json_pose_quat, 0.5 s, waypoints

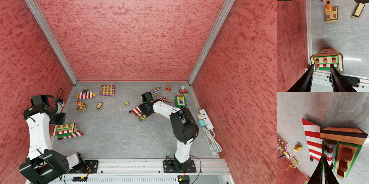R 374 -81 45, 33 30 -90, -68 -58 -44, 4. L 221 436 192, 29 17 -94, 2 -99 -17, 41. Camera -122 -36 893, 63 -1 -77, -1 -100 1
{"right": {"position": [0.374, -0.081, 0.045], "rotation": [0.209, -0.885, 0.407, -0.089], "gripper": 0.004}, "left": {"position": [0.221, 0.436, 0.192], "rotation": [0.086, -0.985, 0.002, -0.149], "gripper": 0.041}}

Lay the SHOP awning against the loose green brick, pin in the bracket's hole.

{"right": {"position": [0.381, -0.088, 0.044], "rotation": [0.212, -0.887, 0.402, -0.084], "gripper": 0.000}, "left": {"position": [0.222, 0.435, 0.192], "rotation": [0.086, -0.985, 0.009, -0.147], "gripper": 0.040}}
